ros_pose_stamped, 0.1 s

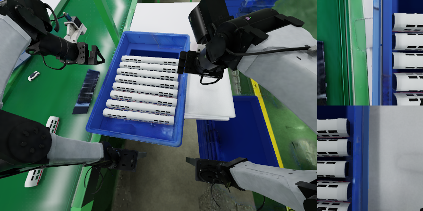R 345 -79 183, 47 5 -88, -4 -100 -8, 94. L 364 333 185, 46 -9 -88, -4 -100 9, 93. Camera 52 4 536, 36 10 -93, 11 -99 -6
right_pose: {position: {x: 0.3448, y: -0.0794, z: 0.1832}, orientation: {x: -0.969, y: 0.026, z: -0.243, w: 0.033}}
right_gripper: {position: 0.0938}
left_pose: {position: {x: 0.3639, y: 0.3328, z: 0.1846}, orientation: {x: 0.971, y: -0.009, z: 0.236, w: 0.047}}
left_gripper: {position: 0.0933}

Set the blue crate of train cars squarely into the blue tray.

finished: true
